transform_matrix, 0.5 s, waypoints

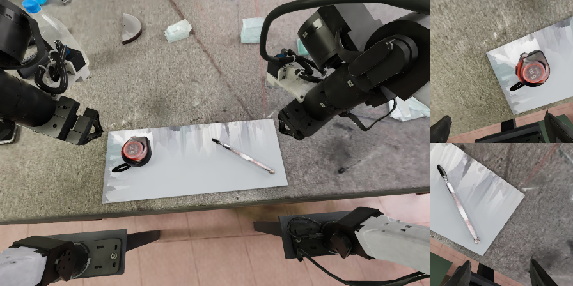R 240 -196 162, 18 6 -98, 57 -82 5, 57. L 252 244 175, 18 -3 -98, -37 -93 -4, 92. Camera 57 -6 541, 36 -5 -93, -8 -100 3
right matrix: 0.805 0.565 0.181 0.240 0.564 -0.823 0.063 -0.196 0.185 0.052 -0.981 0.162; gripper: 0.057
left matrix: 0.912 -0.367 0.181 0.252 -0.368 -0.929 -0.031 0.244 0.180 -0.038 -0.983 0.175; gripper: 0.092

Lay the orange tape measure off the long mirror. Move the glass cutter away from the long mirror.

right matrix: 0.678 0.733 0.065 0.229 0.733 -0.680 0.026 -0.144 0.063 0.030 -0.998 0.105; gripper: 0.049
left matrix: 0.874 -0.483 0.051 0.245 -0.483 -0.876 -0.011 0.204 0.050 -0.015 -0.999 0.121
